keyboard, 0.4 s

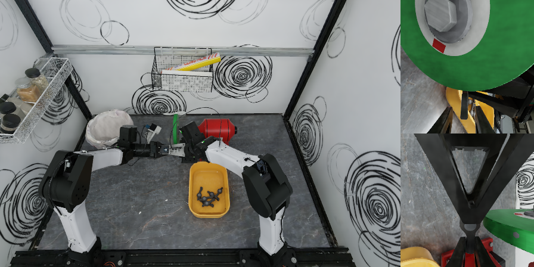R -73 747 529, -44 77 47, -1 -53 85, 12. L -125 741 526, 93 30 19, 35 -82 -44, 28. Camera 883, 1 76 64, 100 -1 0

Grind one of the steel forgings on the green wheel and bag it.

R> x12 L> x4
